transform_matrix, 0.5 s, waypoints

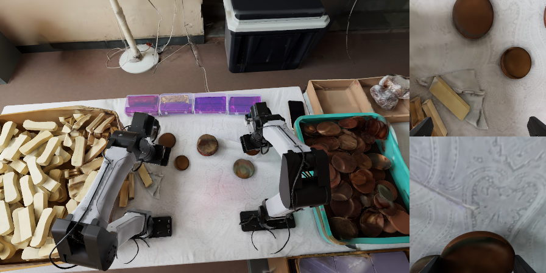R 286 -215 50, 14 2 -99, 15 -99 0, 71. L 231 175 141, 23 -5 -97, -23 -97 0, 94. Camera -86 -7 872, 47 -1 -88, -6 -100 -2
right matrix: 0.978 0.153 0.140 0.286 0.152 -0.988 0.021 -0.215 0.142 0.001 -0.990 0.050; gripper: 0.071
left matrix: 0.944 -0.232 0.233 0.231 -0.226 -0.973 -0.052 0.175 0.239 -0.003 -0.971 0.141; gripper: 0.094

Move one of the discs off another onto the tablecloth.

right matrix: 0.983 0.102 0.156 0.311 0.101 -0.995 0.012 -0.227 0.156 0.004 -0.988 0.034; gripper: 0.064
left matrix: 0.944 -0.232 0.235 0.231 -0.226 -0.973 -0.053 0.175 0.241 -0.003 -0.971 0.141; gripper: 0.095
